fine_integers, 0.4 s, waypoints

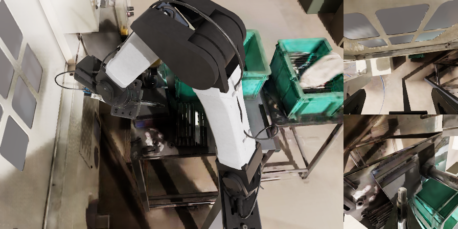R 258 -455 135, -10 -50 -86, -17 -84 51, 12. L 272 232 471, 49 -1 -87, -1 -100 0, 92. Camera 157 5 776, -1 -54 -84, -100 0 1
25832,-45468,13496,25912,-2574,-663,1163,27201,23191,47144,30335,-169,7879,9220

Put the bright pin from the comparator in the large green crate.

10831,-43366,16656,26737,-1941,748,0,27213,23193,47161,30333,-171,7894,9220
